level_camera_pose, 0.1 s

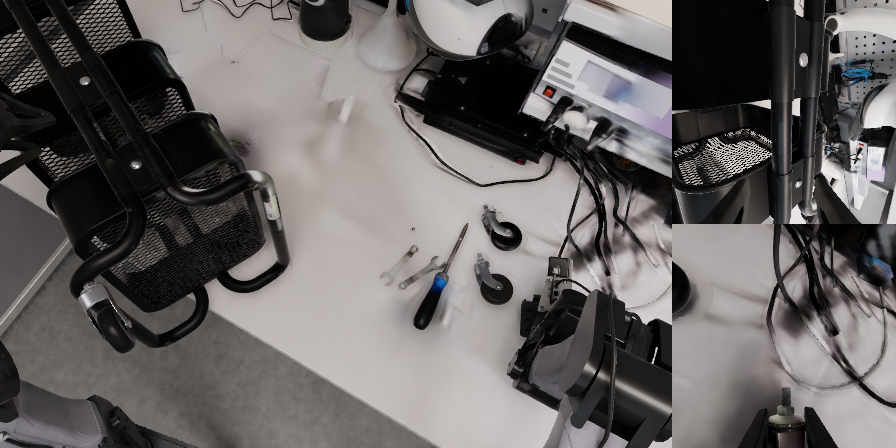R 392 924 273, 47 62 63, 88 -38 -28, 27. L -358 547 368, 48 70 53, 58 -71 41, 47. Camera 969, 0 91 42, 100 0 0
R598731318547562563588462472027 L411637342548570553558429541047

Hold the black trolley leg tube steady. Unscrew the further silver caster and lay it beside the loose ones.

R598735316546564562589463472000 L411637342548570553558429541048
